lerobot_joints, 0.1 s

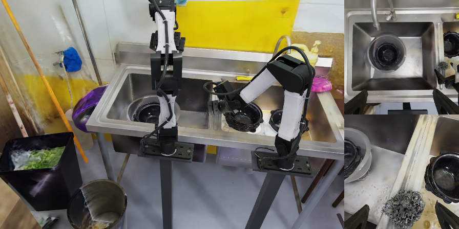R joints 52 100 38 13 25 23, 292 32 282, 70 23 -68, 33 -94 2, 92. L joints 11 78 100 -84 7 11, 283 270 569, 49 -2 -87, -2 -100 1, 92. Camera -698 103 1085, 74 12 -66, 15 -99 0
{"right_j1.pos": 52.1, "right_j2.pos": 99.5, "right_j3.pos": 37.9, "right_j4.pos": 13.3, "right_j5.pos": 24.6, "right_j6.pos": 22.7, "right_grip.pos": 100, "left_j1.pos": 11.4, "left_j2.pos": 77.9, "left_j3.pos": 99.6, "left_j4.pos": -83.6, "left_j5.pos": 6.6, "left_j6.pos": 11.1, "left_grip.pos": 100}

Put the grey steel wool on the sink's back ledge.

{"right_j1.pos": 51.0, "right_j2.pos": 101.5, "right_j3.pos": 37.9, "right_j4.pos": 15.0, "right_j5.pos": 23.8, "right_j6.pos": 23.1, "right_grip.pos": 100, "left_j1.pos": 11.4, "left_j2.pos": 77.9, "left_j3.pos": 99.6, "left_j4.pos": -83.6, "left_j5.pos": 6.6, "left_j6.pos": 11.1, "left_grip.pos": 100}
